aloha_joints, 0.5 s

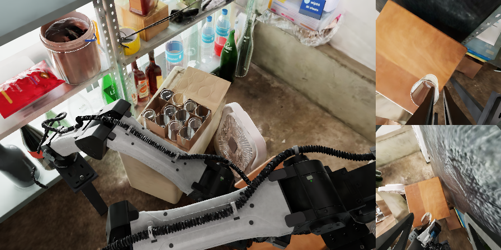R joints -31 78 89 -68 -4 -5, 286 -391 410, 50 -22 -83, -42 -91 -1, 94. L joints -70 136 118 -47 -2 -4, 201 -297 198, 18 -39 -90, -91 -42 0, 17. Camera -32 -327 960, 39 40 -83, 72 -69 0
[-1.218, 2.375, 2.063, -0.821, -0.032, -0.066, 0.18, -0.548, 1.361, 1.550, -1.179, -0.070, -0.093, 1.00]

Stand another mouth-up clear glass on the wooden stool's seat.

[-1.116, 2.140, 1.870, -0.884, -0.016, -0.044, 0.19, -0.548, 1.361, 1.550, -1.179, -0.070, -0.093, 1.00]
